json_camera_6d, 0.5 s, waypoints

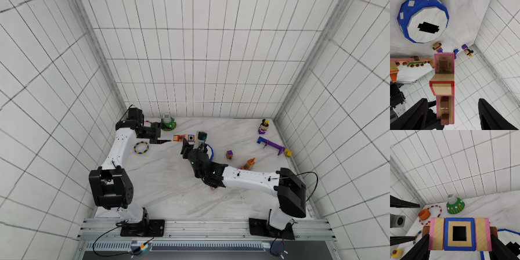R -19 52 760, -24 -63 74, 92 10 39, 63. L -132 24 799, 79 10 60, 4 -99 11, 55. Camera 893, 0 -65 -76
{"right": {"position": [-0.019, 0.052, 0.760], "rotation": [0.321, -0.766, -0.557, 0.916, 0.103, 0.387], "gripper": 0.063}, "left": {"position": [-0.132, 0.024, 0.799], "rotation": [-0.610, 0.060, 0.790, 0.042, -0.993, 0.108], "gripper": 0.055}}

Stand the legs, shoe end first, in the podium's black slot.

{"right": {"position": [0.003, 0.046, 0.803], "rotation": [-0.031, -0.888, -0.459, 0.942, -0.180, 0.284], "gripper": 0.022}, "left": {"position": [-0.131, 0.028, 0.790], "rotation": [-0.581, 0.049, 0.812, 0.058, -0.993, 0.101], "gripper": 0.056}}
